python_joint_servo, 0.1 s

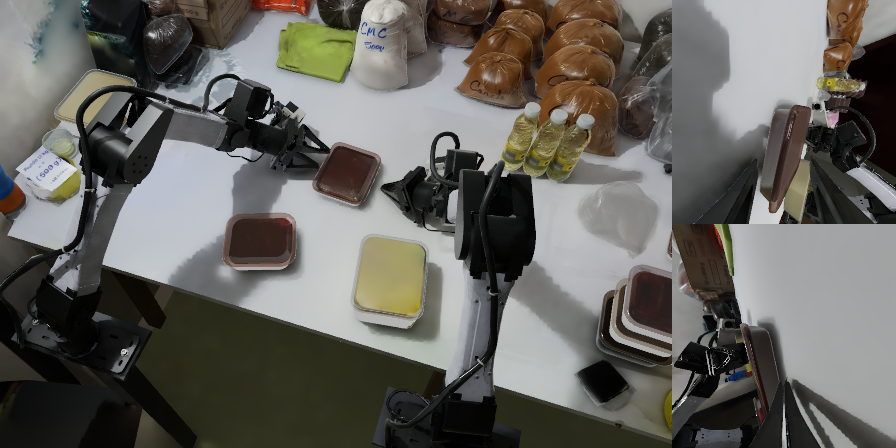R joints 13 129 68 15 -47 54, 463 -120 14, 35 81 -47, -21 -43 -88, 0. L joints -14 137 88 6 51 -56, 488 35 35, 21 -88 -43, 13 -41 90, 50. Camera -240 -196 959, 52 14 -84, 26 -96 1
right.servo_j([0.224, 2.255, 1.186, 0.269, -0.827, 0.951])
right.gripper.move(0.000)
left.servo_j([-0.243, 2.396, 1.537, 0.107, 0.896, -0.975])
left.gripper.move(0.050)

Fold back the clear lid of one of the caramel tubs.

right.servo_j([0.230, 2.238, 1.177, 0.262, -0.820, 0.962])
left.servo_j([-0.285, 2.385, 1.539, 0.146, 0.842, -1.035])
